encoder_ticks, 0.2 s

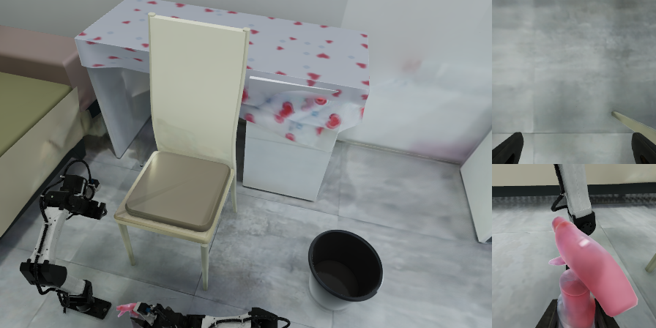R joints 102 35 11 12 14 3, -18 6 179, 5 98 -19, 100 -5 1, 30. L joints 13 77 98 -84 6 10, 275 327 304, 46 0 -89, 3 -100 1, 94. Camera -325 -431 1453, 67 15 -73, 27 -96 5
3209,2442,2168,2190,2212,2077,30,2201,2927,3158,1096,2116,2167,94

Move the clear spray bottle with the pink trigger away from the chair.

3205,2445,2166,2185,2207,2079,62,2201,2927,3158,1096,2116,2167,94
